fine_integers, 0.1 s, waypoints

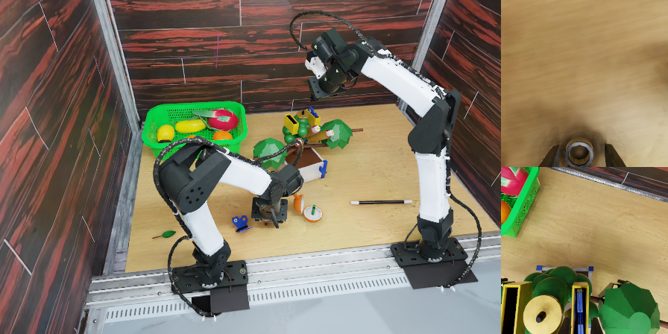R 406 -52 283, 55 17 -82, 28 -96 0, 15. L 169 119 17, 34 -9 -94, -22 -97 1, 39. Camera -462 256 835, 72 -9 -68, -12 -99 0
40588,-5172,28338,-28828,-4175,-9099,1468,16868,11945,1696,30257,-3382,5479,3880

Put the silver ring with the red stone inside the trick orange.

40579,-5354,28678,-28765,-4226,-9184,1408,16482,12129,1270,30373,-3542,5266,3960
